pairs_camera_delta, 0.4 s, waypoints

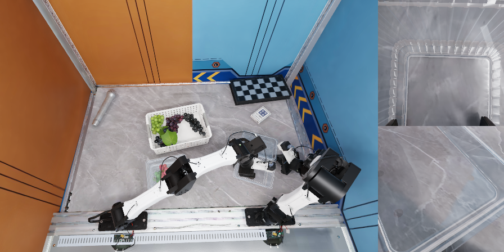R 417 149 1014, -50 -22 84, 78 -54 33, 0. L 297 207 983, 47 53 70, -28 85 -45, 67. Camera 976, -1 -50 -86

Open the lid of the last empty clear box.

R: position x=-10 y=-49 z=-15 rotation rx=+1.7 ry=+0.3 rz=+0.1 | L: position x=-10 y=+8 z=+18 rotation rx=+1.0 ry=-3.7 rz=+1.3 grip=+1
